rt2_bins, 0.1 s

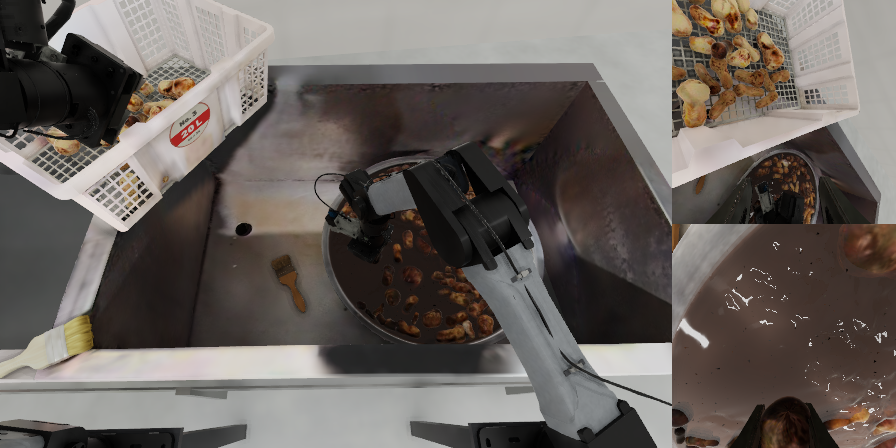R 392 -98 -233, -2 -1 -100, 83 -56 -1, 26. L 427 256 219, 74 -5 -67, 54 -56 64, 47. Camera 56 -4 552, 47 -2 -88, -2 -100 1

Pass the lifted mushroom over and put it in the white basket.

0 127 130 138 133 131 118 186 122 119 126 127 123 126 122
